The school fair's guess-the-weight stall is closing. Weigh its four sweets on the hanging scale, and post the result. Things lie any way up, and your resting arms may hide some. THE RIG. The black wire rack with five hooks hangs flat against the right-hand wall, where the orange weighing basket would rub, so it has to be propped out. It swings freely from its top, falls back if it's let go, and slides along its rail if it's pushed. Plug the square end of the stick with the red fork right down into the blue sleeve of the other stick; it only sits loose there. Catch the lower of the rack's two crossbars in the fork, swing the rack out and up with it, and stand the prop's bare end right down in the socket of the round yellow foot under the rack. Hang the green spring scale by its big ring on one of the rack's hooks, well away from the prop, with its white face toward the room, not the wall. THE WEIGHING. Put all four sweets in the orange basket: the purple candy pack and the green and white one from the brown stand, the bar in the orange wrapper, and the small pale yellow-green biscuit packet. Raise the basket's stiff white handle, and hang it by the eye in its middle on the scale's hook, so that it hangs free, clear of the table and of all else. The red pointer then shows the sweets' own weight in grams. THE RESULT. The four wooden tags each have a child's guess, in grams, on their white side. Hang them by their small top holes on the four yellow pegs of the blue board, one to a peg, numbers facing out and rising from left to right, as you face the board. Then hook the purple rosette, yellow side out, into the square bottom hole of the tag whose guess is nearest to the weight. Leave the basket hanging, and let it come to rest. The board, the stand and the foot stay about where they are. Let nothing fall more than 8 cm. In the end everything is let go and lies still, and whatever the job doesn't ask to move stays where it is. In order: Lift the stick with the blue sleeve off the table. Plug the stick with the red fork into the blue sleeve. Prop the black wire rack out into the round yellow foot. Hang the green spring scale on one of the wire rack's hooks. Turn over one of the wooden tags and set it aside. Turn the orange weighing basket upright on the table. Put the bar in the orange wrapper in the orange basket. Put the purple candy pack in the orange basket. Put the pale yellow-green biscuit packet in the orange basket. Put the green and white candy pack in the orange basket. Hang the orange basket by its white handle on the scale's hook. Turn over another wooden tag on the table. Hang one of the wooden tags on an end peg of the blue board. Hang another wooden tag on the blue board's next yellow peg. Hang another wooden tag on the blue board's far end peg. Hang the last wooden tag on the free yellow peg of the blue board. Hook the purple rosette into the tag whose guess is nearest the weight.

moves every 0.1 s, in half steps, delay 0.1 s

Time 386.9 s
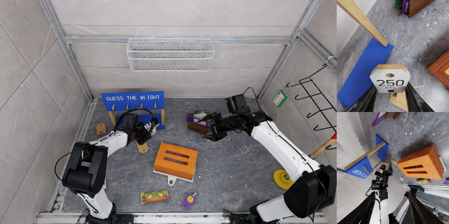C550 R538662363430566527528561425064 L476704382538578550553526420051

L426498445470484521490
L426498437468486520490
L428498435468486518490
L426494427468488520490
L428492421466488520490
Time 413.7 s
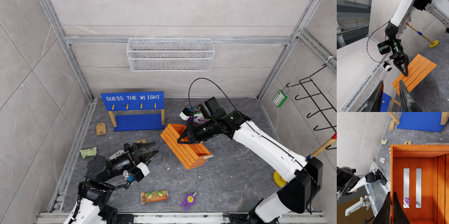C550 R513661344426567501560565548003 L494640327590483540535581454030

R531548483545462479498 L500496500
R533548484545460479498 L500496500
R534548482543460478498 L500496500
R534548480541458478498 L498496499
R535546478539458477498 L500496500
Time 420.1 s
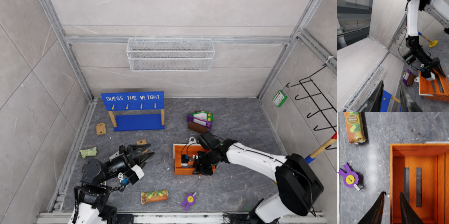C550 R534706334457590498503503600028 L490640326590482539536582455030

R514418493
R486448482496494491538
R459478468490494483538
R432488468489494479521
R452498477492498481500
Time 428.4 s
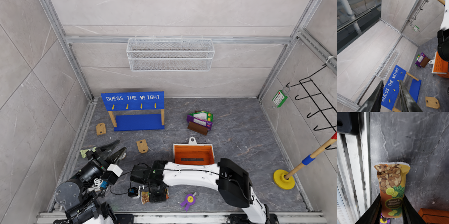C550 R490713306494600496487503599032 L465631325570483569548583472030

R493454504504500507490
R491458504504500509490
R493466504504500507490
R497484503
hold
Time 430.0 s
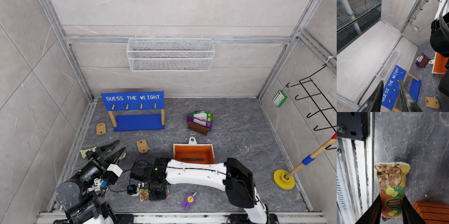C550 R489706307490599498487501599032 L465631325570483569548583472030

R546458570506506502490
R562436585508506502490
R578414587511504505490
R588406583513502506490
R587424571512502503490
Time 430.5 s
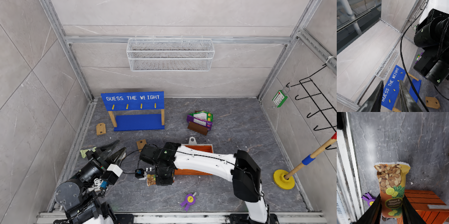C550 R499697324487599503494496600032 L465631325570483569548583472030

R581446561511500499490
R575466553509500496490
R573486554509500496490
R570496558509502496490
R566502563511504499490
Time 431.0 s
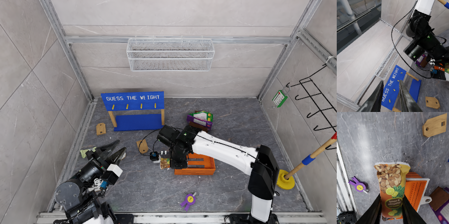C550 R514692337489599509497491600032 L465631325570483569548583472030

R557508567514504502490
R548512560515502504490
R540510554515502504490
R527504546514500504490
R512494532513500506490
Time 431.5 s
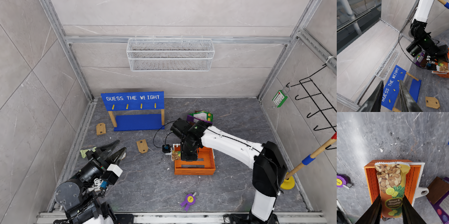C550 R525697348492599513501487599032 L465631325570483569548583472030

R512494526511500505490
R515498521509500504490
R518496519508500502490
R518492519507502504490
R514490518507502504490
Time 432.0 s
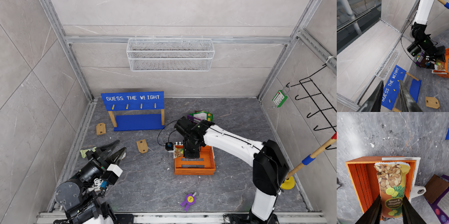C550 R528698352492598516502484599032 L465631325570483569548583472030

R512492516507502504490
R513494514507502504490
R513494514508500502490
R510490511507500504490
R506486508507500504490
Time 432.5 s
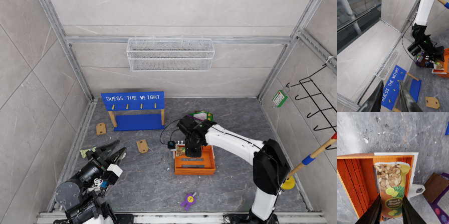C550 R530700354492598517502483599032 L465631325570483569548583472030

R503486505505500503490
R501486502505500503490
R501486502505500503490
R501486502505500503490
R501486502
R501492502
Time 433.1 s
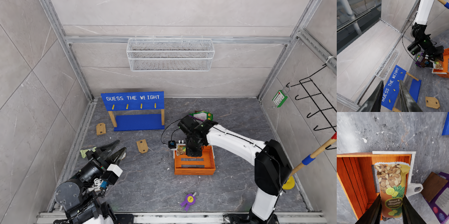C550 R530698355491598519502481598032 L465631325570483569548583472030

hold
hold
hold
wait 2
R501522498
R503544495
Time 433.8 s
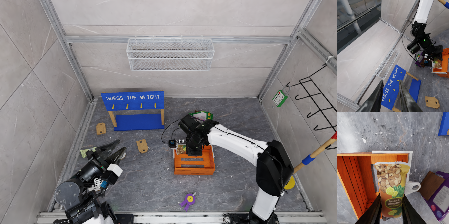C550 R530699355490597520502480598032 L465631325570483569548583472030

R503566495 L481492524495492497538
R498572499 L462486548489482493538
R492560508 L444484570484474492521
R487550511 L435484580482470491500
R489550511 L433490580483468493500
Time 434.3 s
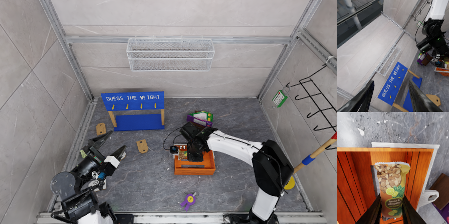C550 R532709353490597520502480598032 L459629333563486576553579470067

R492544508 L452494556488476497500
R495542503 L451498553487476501500
R496540501 L449500553487476503500
R498540499 L439500565484474504500
R498538499 L456500548489480503500
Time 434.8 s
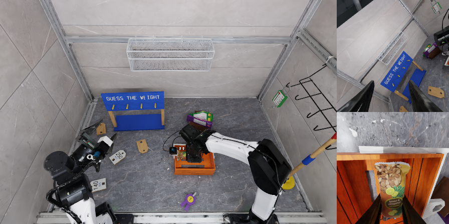C550 R531713354489597522503478598032 L449631346550494586561574470067

R499532498495502497514 L455508546486480507500
R499526498495502497509 L455508546485480509500
R499522498495500497508 L447506550483478510500
R501522496 L444520556479480511500
R501522496 L443530553476480512500
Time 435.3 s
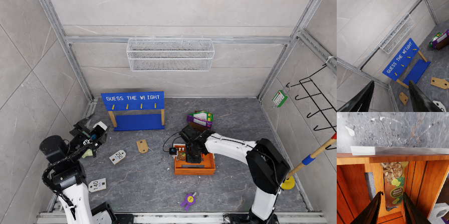C550 R531714354489597522503479598041 L438637356537509593565569468067

R501520496 L448528548477482515500
R499512498 L447532544477484517500
R499508496 L448536542475486516500
R501506496 L453528535479488517500
R500490492 L454534533475490518500
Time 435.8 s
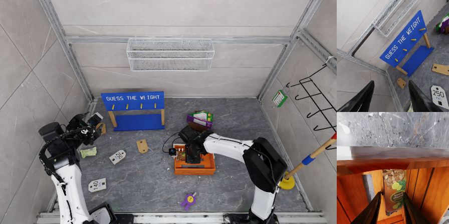C550 R531716355490597521503479598041 L426648366525531592566564461067

R501474488 L453542531472492520500
R501466488 L457536528475494518500
R503442490 L458544526473496518500
R500418494 L459550522470498519500
R497412495 L464540519475500518500
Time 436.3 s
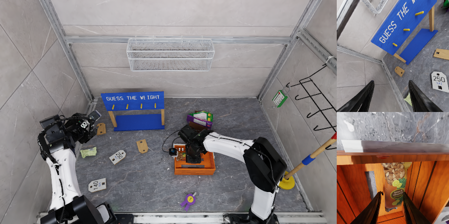C550 R532713354493598518502482598041 L417660371517552584564559450067

R500394500504502507500 L467540516475502516500
R504388499504502507500 L468538510475504516500
R506380502502504507500 L468540512475504516500
R505404497502502507500 L477524510484504512500
R520424520496508514511 L478528506482506512500
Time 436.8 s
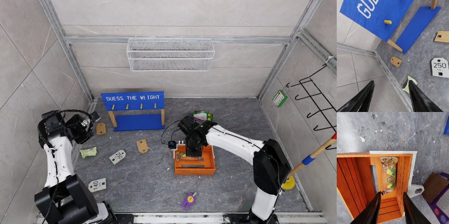C550 R530697356491598520503481598041 L411672372513569571560552439067

R533442538491514518511 L478528506480508511500
R539440562490518522506 L471536509476508512500
R537448570491518525500 L472546503472508511500
R533464563491514527500 L474548497470510511500
R535472557489512526500 L474546495470510511500
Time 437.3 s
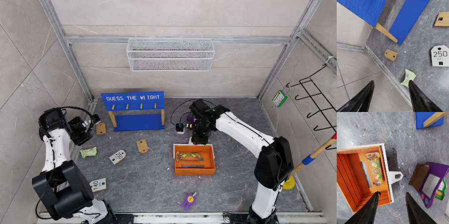C550 R538689369482597517519486597051 L406682371511581557555543428067

R519476536492506521500 L482528497479510509500
R521470539496506522500 L483528493480510507500
R527468540496506524500 L484532492478512506500
R536464553497510528500 L479540492474514505500
R530468543498508522500 L485532494478510505500
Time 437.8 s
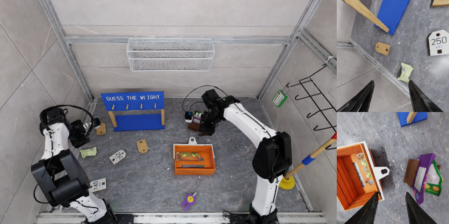C550 R546686380472595515530493595051 L402690370509590542549533419067

R532468535500506523500 L487532488478512505500
R533466533500506523500 L488530484476514504500
R540462544501508527500 L485536486472516503500
R533466538503506521500 L489530489479512501500
R536470534503506521500 L491532481477512500500
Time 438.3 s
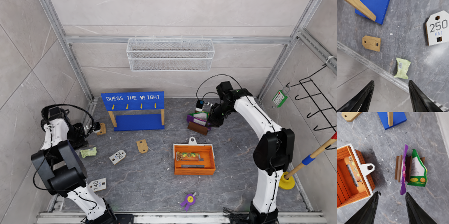C550 R557682390464591519541498591051 L399698367509596527542521412067

R534472530503504521500 L493528480477514500500
R531470531505504522500 L491528481475514500500
R534470530505504522500 L492528483478514498500
R518474517504502516500 L498520485484510498500
R493486511505498514500 L500514485486510496500
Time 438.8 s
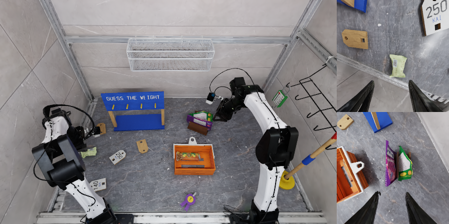C550 R566681396457588522547501588051 L397703364508599514537510407067

R478498505504496509500 L501510490488508497500
R471504507504494509500 L501510490486508496500
R471510507504496509500 L503512490488506497500
R471512507504496507500 L503510490489506495500
R471510507504496507500 L504508491491506496500
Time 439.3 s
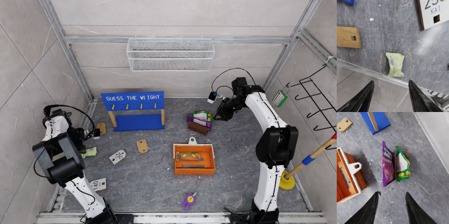C550 R565683397456587522547502588051 L396705362508599508534505406067

R471506509504496507500 L504510493489506495500
R473506509504498507500 L504510493491506496500
R476504506502498507500 L505506495491506494500
R479498503502498507500 L505504495493504494500
R481494503502498507500 L507500496495504495500
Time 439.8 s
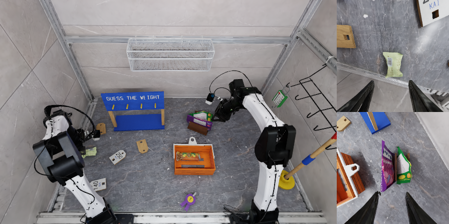C550 R564685398455587522546502589051 L395706361508600505532502405067

R481490501504498507500 L507500496495502495500
R481490501504498507500 L507500496495502495500
R481490501502498507500 L507500496497502495500
R485488500503498505500 L507502498497502495500
R490488499 L506502500
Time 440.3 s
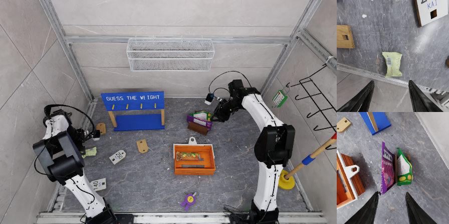C550 R562686398454586522546502589051 L395706361508600503531501405067

R496490501 L506502502
R499490502 L504500501
R500492500 L504498501
R502492501 L503498503
R502492501 L503498503
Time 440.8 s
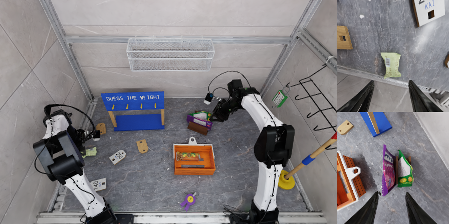C550 R561685399453585522545502589051 L396707361510600502531499405067

R500492500
R500494500
R500494500
R502494501
R502494501
R500494500
R502494501
R488512499 L505516503502496501500
R474530497 L511534505502492501500
